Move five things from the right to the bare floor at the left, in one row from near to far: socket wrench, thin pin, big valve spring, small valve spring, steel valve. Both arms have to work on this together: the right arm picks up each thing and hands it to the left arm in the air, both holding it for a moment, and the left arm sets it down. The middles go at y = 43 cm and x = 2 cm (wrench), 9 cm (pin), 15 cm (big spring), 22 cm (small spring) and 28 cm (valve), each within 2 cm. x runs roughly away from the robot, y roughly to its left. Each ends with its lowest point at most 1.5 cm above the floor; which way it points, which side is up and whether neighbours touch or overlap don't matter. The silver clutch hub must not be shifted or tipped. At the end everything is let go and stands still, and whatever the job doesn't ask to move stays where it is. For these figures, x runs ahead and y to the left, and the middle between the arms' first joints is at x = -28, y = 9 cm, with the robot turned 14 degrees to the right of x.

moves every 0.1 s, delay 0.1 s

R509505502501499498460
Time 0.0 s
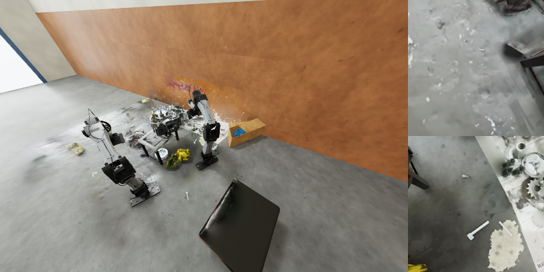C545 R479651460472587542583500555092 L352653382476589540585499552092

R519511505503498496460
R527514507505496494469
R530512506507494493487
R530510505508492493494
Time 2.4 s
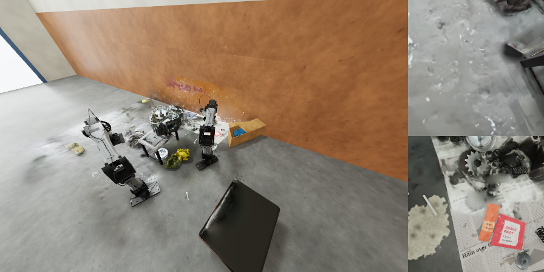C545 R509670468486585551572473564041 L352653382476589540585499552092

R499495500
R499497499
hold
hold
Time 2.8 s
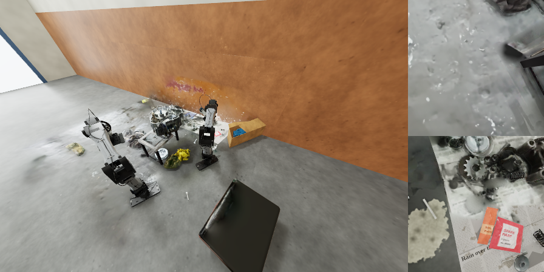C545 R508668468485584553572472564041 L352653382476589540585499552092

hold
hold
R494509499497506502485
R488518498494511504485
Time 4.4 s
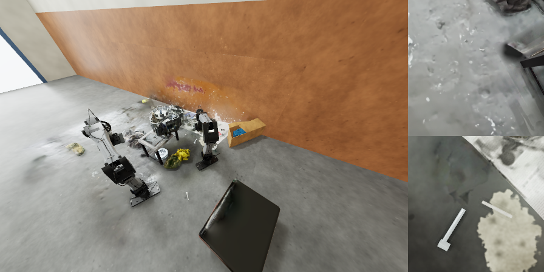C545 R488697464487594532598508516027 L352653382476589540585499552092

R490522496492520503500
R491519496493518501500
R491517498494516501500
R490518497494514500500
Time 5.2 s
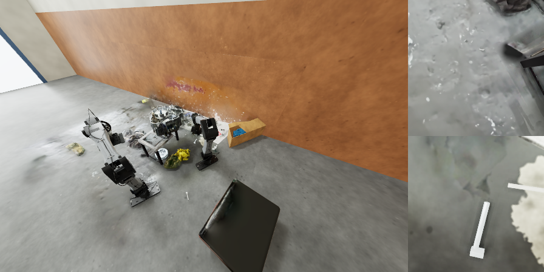C545 R480707461487596524598517486027 L352653382476589540585499552092

R496511498497507498500
R496511498497507498500
R496511498497506498500
R497510499497505498500
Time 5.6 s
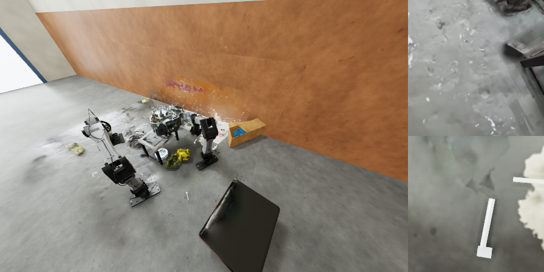C545 R478709461487597522596518479027 L352653382476589540585499552092

R499508499498504497500
R500506499499502497500
R501505499499501497500
R501505500499501497500
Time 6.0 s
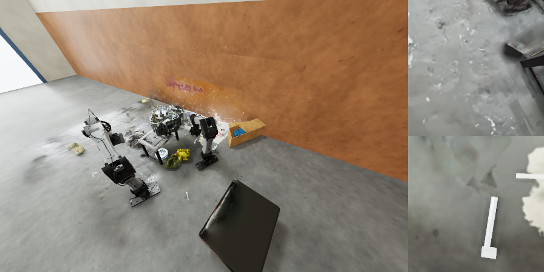C545 R478710461487597521595518476027 L352653382476589540585499552092

R501505500499501496500
R502504500499500497500
R502501501
R502500501
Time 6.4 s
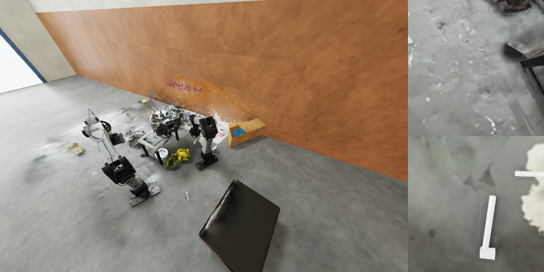C545 R478711460489597520596516475027 L352653382476589540585499552092

hold
hold
hold
hold
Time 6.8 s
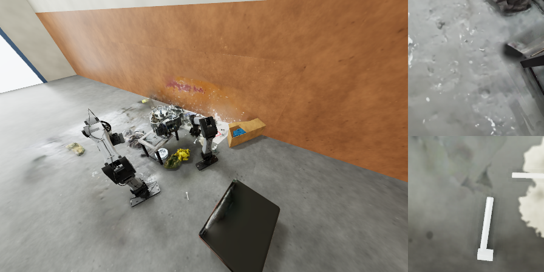C545 R478711460490597520596515475027 L352653382476589540585499552092

R502505508498503499500
R504511515495506498500
R504519520492507497500
R505519522493509497500
R504512516495507499500
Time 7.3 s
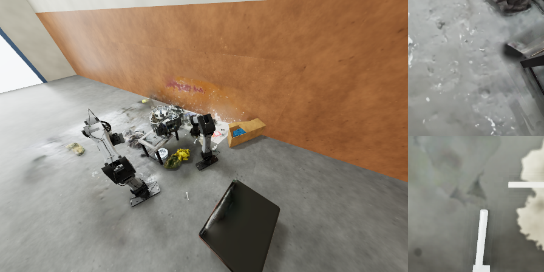C545 R479717463494599512595509471027 L352653382476589540585499552092

R502510512496506499500
R501509510497504499500
R501511508496504499500
R501510507497503499500
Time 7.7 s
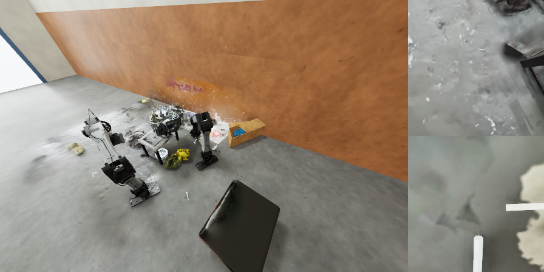C545 R480723465498600505594504467027 L352653382476589540585499552092

R501504508499503500500
R500502508500503500500
R500502508500503500500
R500504507499502500500
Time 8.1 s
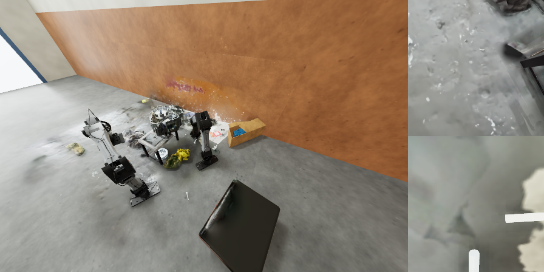C545 R480726465499600501594501466027 L352653382476589540585499552092

R500505507499502500500
R500505507499502500500
R500502508
R500501506
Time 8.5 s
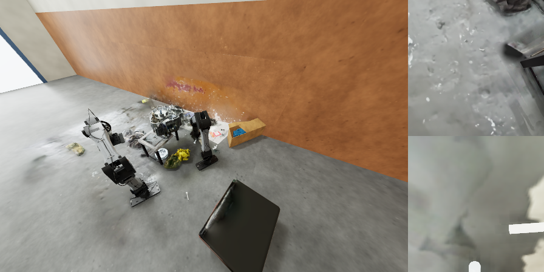C545 R480728465500600499594499466027 L352653382476589540585499552092

R501501505
R501501505
R501501505
R501501505
R501501504
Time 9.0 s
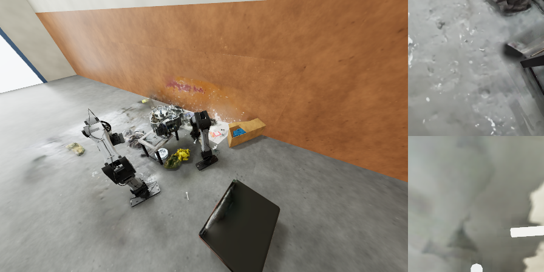C545 R480728466500600499594500465027 L352653382476589540585499552092

R501501503
R500501502500501500474
R500501502500501500474
R501501500499501499494
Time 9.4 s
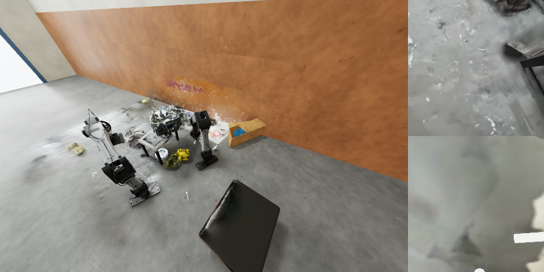C545 R479728467499600499594500465006 L352653382476589540585499552092

R501502499
R501502499
R501501499
R501501499
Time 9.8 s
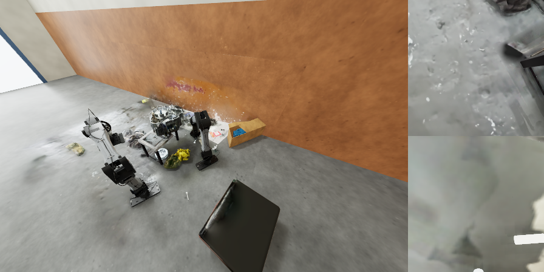C545 R479728467499600499593500464005 L352653382476589540585499552092

R501501499
R501501499
R501501499
R502501499
R502502498
R501501498
R501501498
R501501498
R501489499504500501496 L511500501505502498500
R501476499509500503496 L522501502509504497500
R498463493513497507496 L533500503514506495500
R494451490516494512496 L540496505517507493500
R492460492514494511496 L533496506514506493500
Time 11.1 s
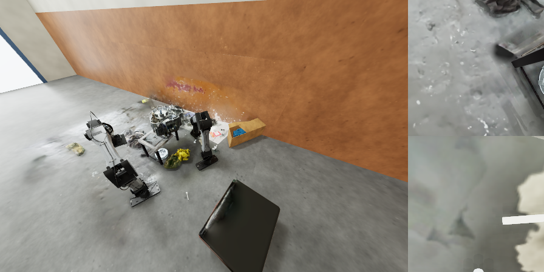C545 R480723466498600505593504464005 L357655382479586547587494549092

R487468483511489514496 L535498507514507492500
R483474472508485517496 L538500508515508491500
R479470465509482519496 L543500506516509490500
R475465466511481521496 L544497505516509489500
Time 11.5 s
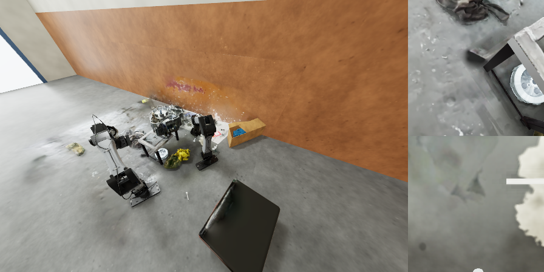C545 R479714461486598516594518472005 L367655383486579560589484542092

R478473473509484517496 L534497505512508490500
R478474471508484516496 L533498505511508490460
R477474467509483516496 L535499505512509490460
R478475469508485515496 L532499503511508491477
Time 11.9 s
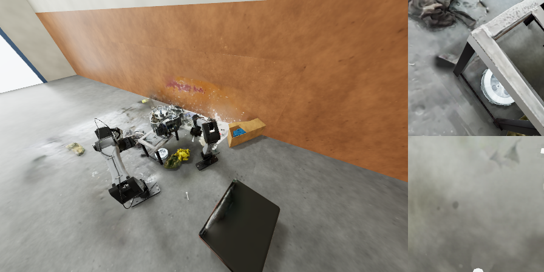C545 R475705454469592523593535485005 L376655384496571570591473533062

R478473467509484515496 L534498501511508490495
R478473463508483516496 L536499502512510489500
R481477466507485514496 L532500501510509489500
R480475465508484515496 L534500501510510489500
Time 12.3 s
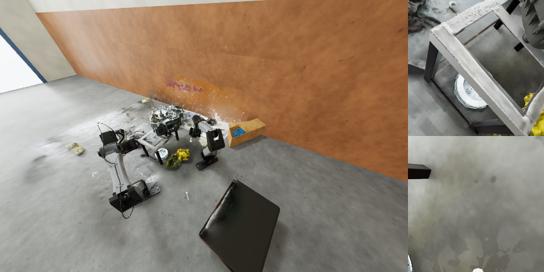C545 R470697446455585528588547499005 L385655384506563578591464522049

R480475462508483516496 L537500501511511488500
R483479466507484514496 L532502500508510489500
R482476465508483515496 L533502498508510488500
R481476461508482515496 L536501499510512488500
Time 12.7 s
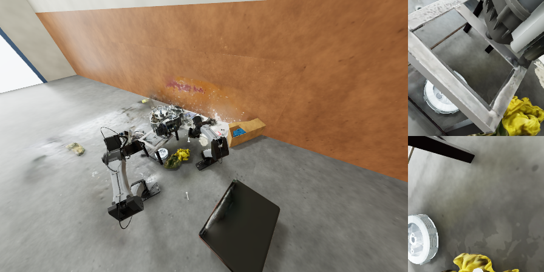C545 R466690439441575530581558513005 L394655384517552584589456509049

R484480465506484513496 L531503498507511489500
R484479464506483514496 L531503496506511487500
R484478461506482515496 L534503496507513487500
R486482465504484512496 L531502495505511488500
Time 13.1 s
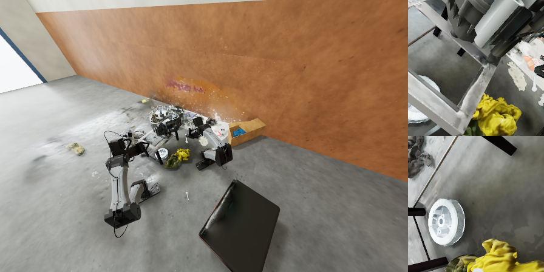C545 R462682431429564528570565529005 L403656385530541586586449495049

R485478464504483513496 L531503494504512487500
R484475461505481515496 L532503495505513487500
R487477466504484514496 L528504494503511489500
R487475465504482515496 L529504493504513488500
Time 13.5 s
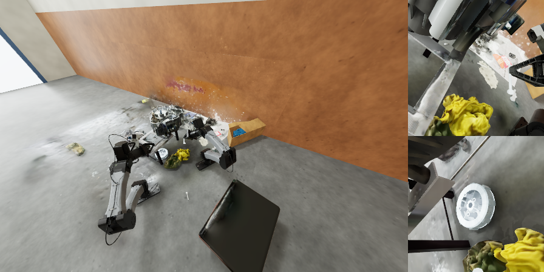C545 R458676422419554521557570543005 L412657384544530584579442480049

R486474462504481516496 L531503493506514487500
R489479467503483513496 L525505493503511490500
R490480466503483513496 L524506491503512490500
R489478465504481514496 L525503492508512489500
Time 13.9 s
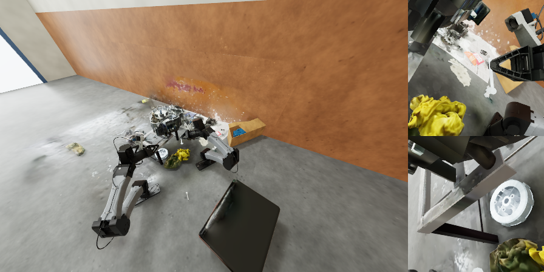C545 R454669415411543512543574553005 L420657383556520580571437467049

R488474460506478517496 L529504488510515489500
R489476460507478517496 L530505486509515488500
R490479461506477517496 L531505489505516489500
R492480461506478516496 L532504493501516490500
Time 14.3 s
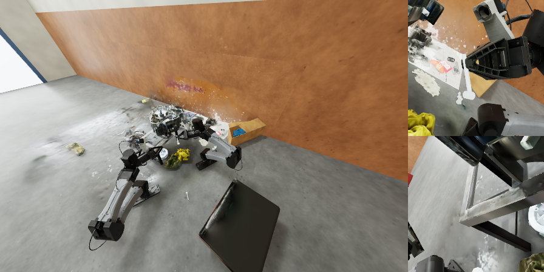C545 R448660407403526497518573566005 L429657381570500572556438445049

R497488470503483510496 L521505497497511494500
R498491471502483507496 L516508506491507498500
R496492473502484507496 L515506510490506500500
R494493471502483506496 L516500511491506501500
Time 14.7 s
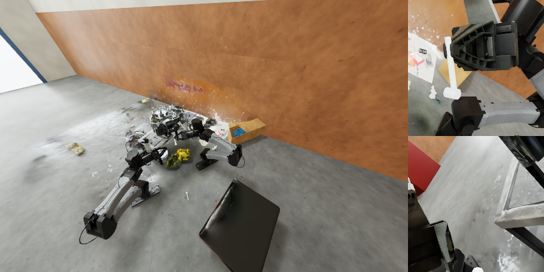C545 R445655400403515484499571570005 L437659380579498562545433441049

R496497474501485504496 L513489508495505500500
R496499479500488502496 L511482504499504499500
R497501482500489500496 L509484503500503499500
R497501483499490499496 L508486503501503499500
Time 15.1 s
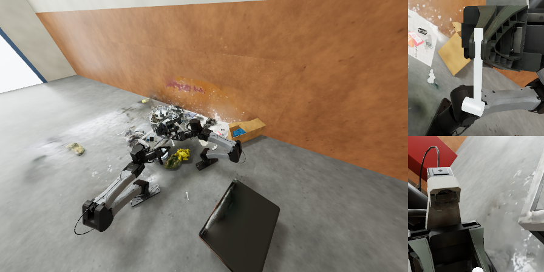C545 R442654395404513473490570570005 L441661384581506558544428445049

R498498484500491500496 L507485503501502499500
R499494483500491501496 L507485503501503499500
R499490484501491502496 L507484503501503499500
R501487487501492504496 L505485502
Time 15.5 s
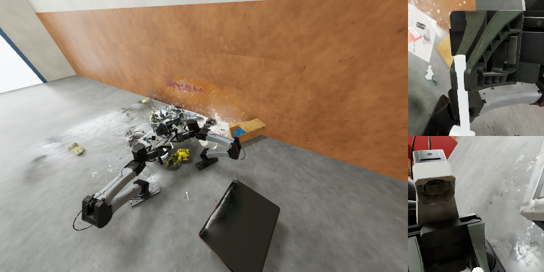C545 R439657393407518468491573568005 L443661385582508556543427447049

R504484488502494506496 L504485500503502499500
R506484488502494506496 L503484498503502499500
R507484488502494506496 L503484497503502499500
R507484489502495506496 L503485497503502499500
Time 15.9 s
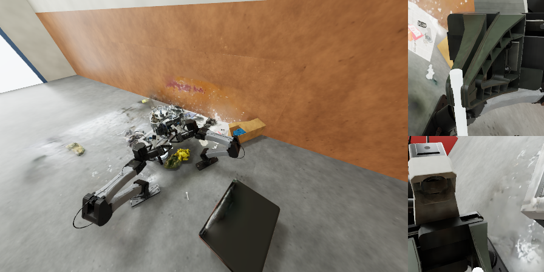C545 R438658393408518466490574567005 L443661386582509556543427447049

R507484489502495506496 L503487497503502499500
R506486490502495505496 L503491498
R504490494502497504496 L502495498
R502496497 L501497499
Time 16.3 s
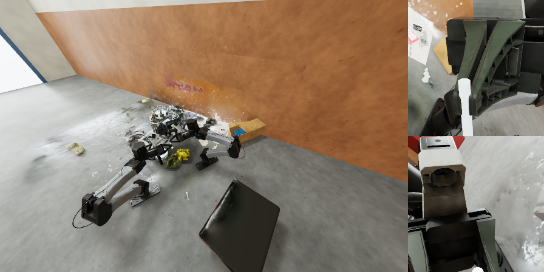C545 R440654391408515464485572567005 L444658386583507555542428446049

R501499498 L501498499
hold
hold
R500501502
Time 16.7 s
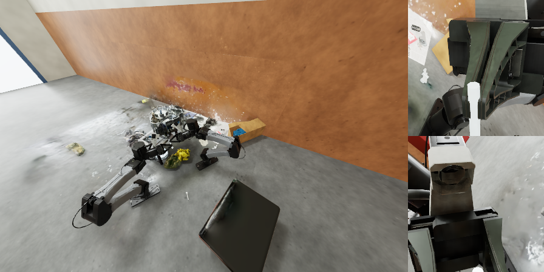C545 R440653390409514462483572567005 L444658386583507555542428445049

R500501502
R499501502
hold
hold
R499502501
R500502501
R499502501
R499502501
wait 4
L499498503
L499497505
L498497505
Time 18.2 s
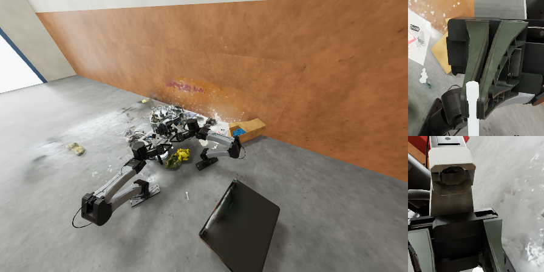C545 R440653390408514462483571568005 L444657386584506554541428445049

L498499503
L497499502
L497500503
L497500503
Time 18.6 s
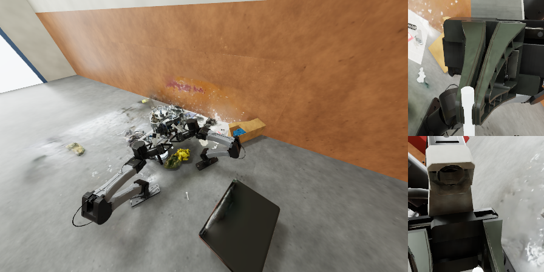C545 R440653390408514462483571568005 L445657386585506553541428444049

L497500503
L497500503
L498500502
hold
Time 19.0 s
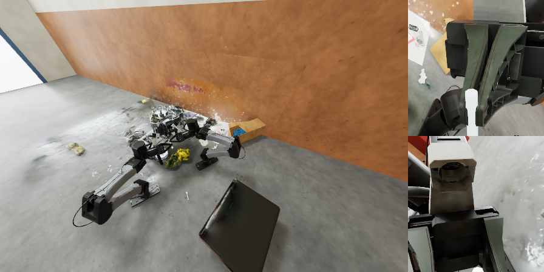C545 R440653390408514462483571568005 L444657386584506554541428444049

hold
L500500500500499500460
L500500500500499500460
L500500500500499500473
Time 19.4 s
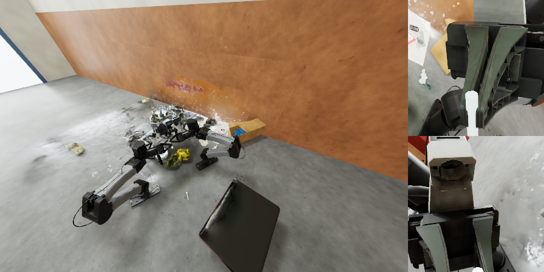C545 R440653390408514462483571568005 L444657387584506554541428445018

L500500500500500500490
L500500500500500500495
L501500500500500500495
L501500499500500500495
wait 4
R501501500499500499538
R501501500499500499538
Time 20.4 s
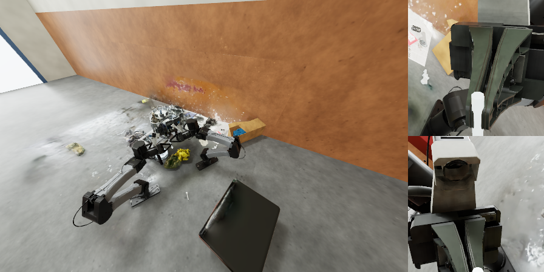C545 R440653390408514462483571568012 L444657387583507555542428445005

R501500500500500500523
hold
R509498506502504504500 L490500494503497499495
R518497512504508507500 L479499488507493498495
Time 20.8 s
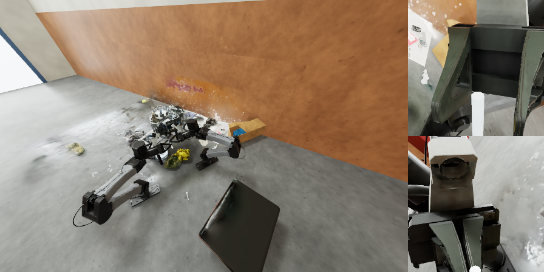C545 R440654390408514462483572568042 L444657387583506555542428445005

R521504519506511504500 L469502485502489499495
R520509522509512500500 L464513487492485502495
R516517523510510494500 L465516490486485503495
R514519522511508491500 L467507491486485503495
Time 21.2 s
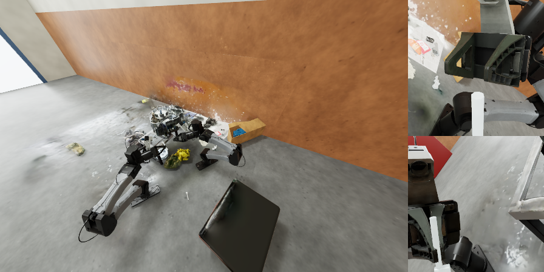C545 R446658397404517478495569572042 L434658381575508565549427452005

R514515520512506491500 L467497490490484504495
R514509520514504491500 L468499488491485505495
R514504521515503492500 L469503488492484506495
R513504522516502493500 L470506488493485506495
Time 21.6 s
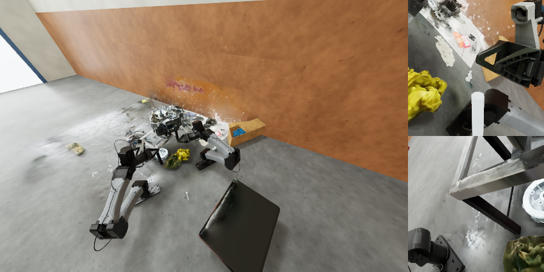C545 R452670406407536491518566573042 L422661378559525576559422480005

R513503522517501493500 L471508489493484506495
R513504523517501493500 L472509490494484506495
R513503525517501493477 L474511492494485506495
R514504526517501492477 L473512494493485506495
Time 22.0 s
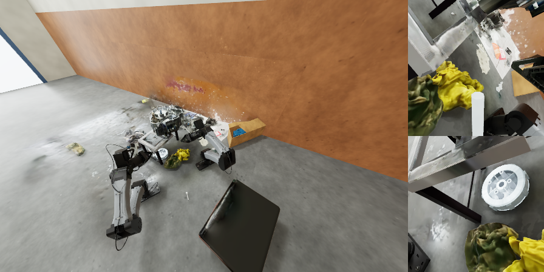C545 R457676414413549500532556576036 L411666374539539583564423506005

R515505528517501491489 L472515495491485505495
R516505529517501490500 L470518497490485504495
R516506530516501489500 L468522499488485504495
R517506530515500488500 L468523499487486503495
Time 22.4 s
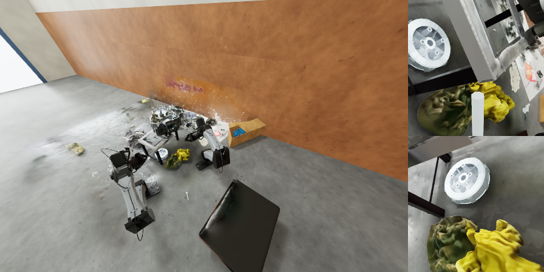C545 R463682422420560510543545579020 L401672372520551584562427529005

R518506530513500488500 L467526497486486503495
R519506531512500488500 L465528496485485502495
R520506531511499487500 L465529494484485501495
R521506530511498487500 L465533492483485500495
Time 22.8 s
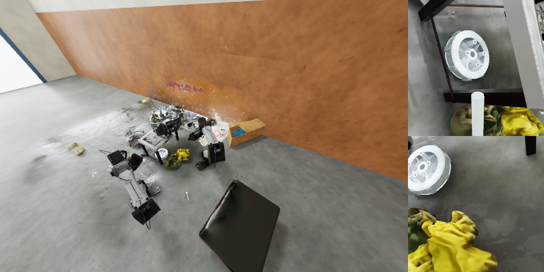C545 R469688431430570516551533580020 L390678372505563578556434550005

R522506530510498487500 L465535489482485499495
R522506530510497486500 L466537488481486498495
R522506531509496486500 L466538487481486497495
R522506533509495486500 L466538486482486497495
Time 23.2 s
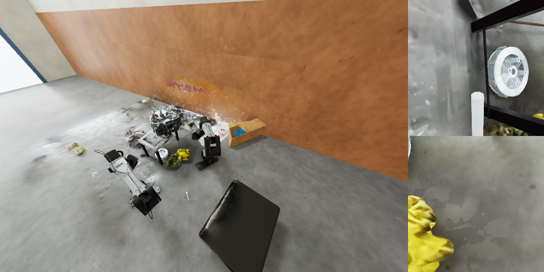C545 R476695439442579517555523580020 L379685370494575566546444569005

R522506535508495486500 L466537484482486497495
R521505536509494485500 L467537483482486496495
R521505537508493485500 L467536482483486496495
R521506537507493484500 L468536480483485496495
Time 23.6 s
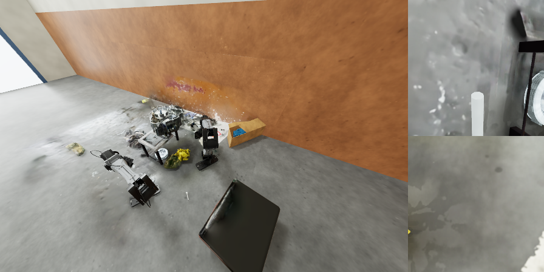C545 R483701447454587516554513583020 L367693367487585551533456583005

R519507538507492484500 L469535479483485495495
R518508539506491483500 L470535479484484495495
R516509540506491482500 L470534478484483495495
R514508539506491483500 L472531478485483496495
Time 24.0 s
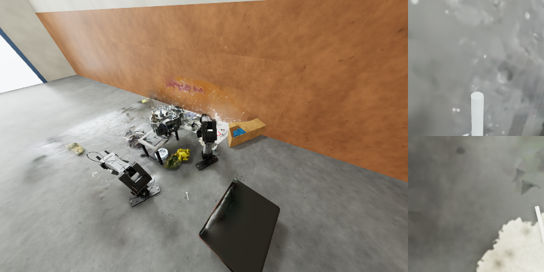C545 R489706457468594514549504587020 L355703363485593534519469593005

R509503529506492487500 L481523482489487496495
R506501526505493488500 L483518484490488497495
R504500526505493489500 L483515486492489498495
R503500528505494490500 L482514487492489499495
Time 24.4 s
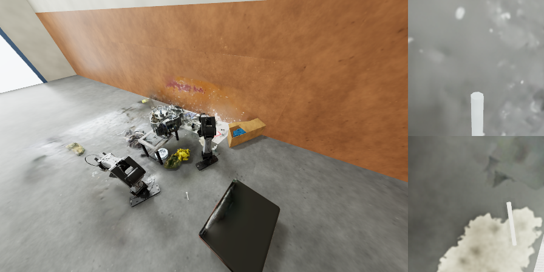C545 R492710463480597513544497590020 L349709359485596522508479597005

R503500524505495492500 L484510488494490500495
R501496520505496495500 L488506491496492500495
R499495518505496495500 L489505492496493500495
R498495518505496496500 L490505493496493500495
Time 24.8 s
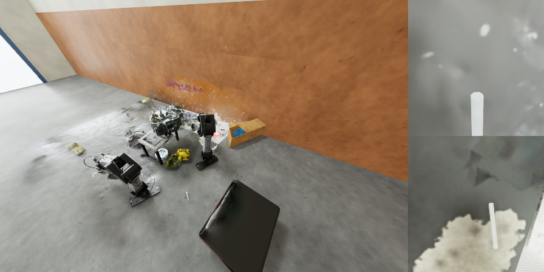C545 R493713468490599513539492592020 L345713357485598514501486599005

R498496519504496496500 L490506492496493500495
R498496518504497496500 L490506492497493500495
R497496518504497496500 L490506492497493500495
R497496518505497496500 L490506492497494500495
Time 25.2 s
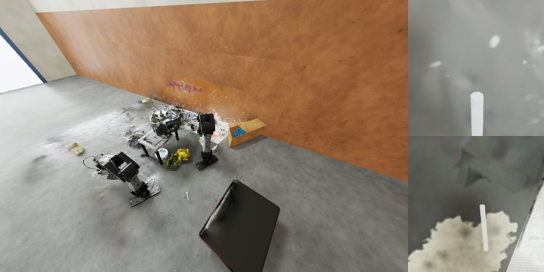C545 R494714470495599513535490593020 L343715356485598510497489599005

R498495516505497498500 L493504493497495500495
R498494514504498499500 L495502494498496500495
R497493512504498500500 L496501495499496500495
R496493512504499501500 L497501496499497500495
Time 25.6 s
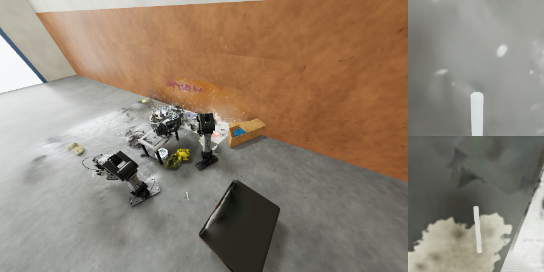C545 R494715471497599513534488593020 L341716355485599508495491599005

R496493512504498501500 L497502495499497500495
R496493512504498501500 L498502496499497500495
R496494509503499501500 L498501496
R497497505 L499501498
